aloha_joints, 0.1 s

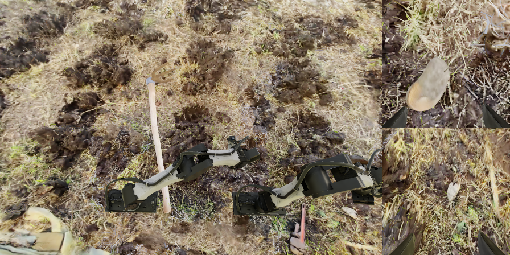R joints -79 99 58 -16 12 18, 46 -693 254, -10 -56 -82, -98 17 0, 67. L joints -68 158 119 -42 -28 -73, 270 -182 88, 50 4 -86, 11 -99 2, 80. Camera -162 7 1170, 49 2 -87, 2 -100 -1
[-1.191, 2.752, 2.079, -0.741, -0.491, -1.269, 0.87, -1.377, 1.729, 1.007, -0.286, 0.216, 0.309, 0.73]

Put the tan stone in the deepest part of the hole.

[-1.176, 2.623, 1.793, -0.502, -0.438, -0.987, 0.88, -1.377, 1.729, 1.007, -0.286, 0.216, 0.309, 0.72]
